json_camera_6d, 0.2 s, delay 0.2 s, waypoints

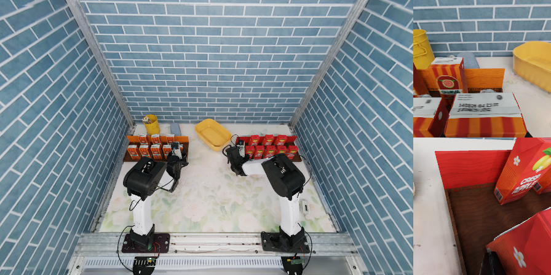R 219 109 1024, 37 -23 90, 93 10 -35, 3. L -161 73 977, -1 -64 77, 100 1 2, 47. Camera 890, 1 -64 -77
{"right": {"position": [0.219, 0.109, 1.024], "rotation": [0.007, -0.968, -0.251, 0.931, 0.098, -0.352], "gripper": 0.003}, "left": {"position": [-0.161, 0.073, 0.977], "rotation": [0.017, -0.771, -0.637, 1.000, 0.008, 0.017], "gripper": 0.047}}

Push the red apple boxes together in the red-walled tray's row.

{"right": {"position": [0.249, 0.109, 1.024], "rotation": [-0.007, -0.971, -0.239, 0.933, 0.080, -0.351], "gripper": 0.002}, "left": {"position": [-0.159, 0.077, 0.994], "rotation": [0.012, -0.756, -0.654, 1.000, 0.019, -0.005], "gripper": 0.042}}
